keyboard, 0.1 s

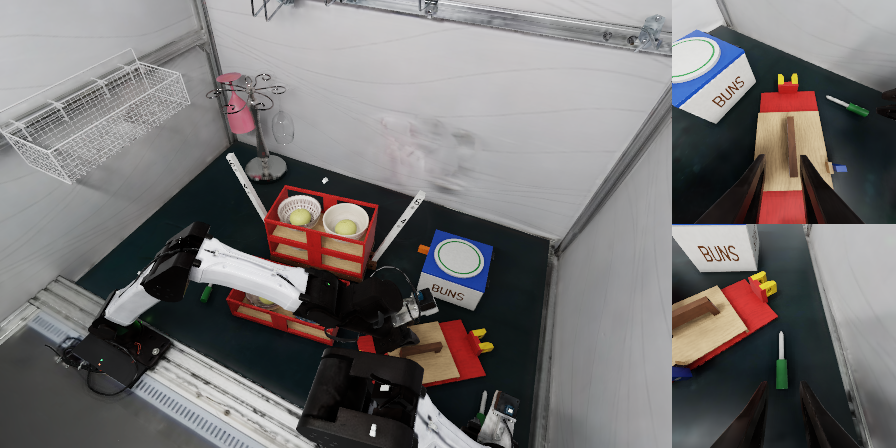R 277 757 183, 35 64 68, 90 -3 -44, 36. L 156 710 353, 76 65 11, 14 1 -99, 36. Camera 817, 0 73 68, 100 0 0

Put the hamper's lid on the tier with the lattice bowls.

L> d1 f2 s1 l1
